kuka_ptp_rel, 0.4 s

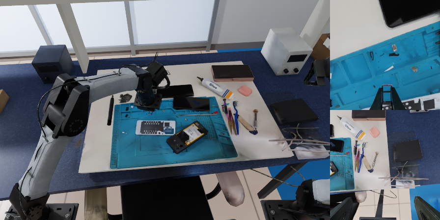R joints -12 77 98 -85 -7 -11, 275 -438 310, 45 2 -89, 2 -100 -2, 92. L joints -41 137 114 -53 -6 -27, 408 70 37, 26 -9 -96, -23 -97 3, 13. Camera -157 19 710, 64 -1 -77, -1 -100 0

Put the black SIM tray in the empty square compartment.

L: PTP_REL {A1 1.30, A2 2.78, A3 3.48, A4 -2.59, A5 -1.59, A6 -6.66}
L: GRIP(7.7)
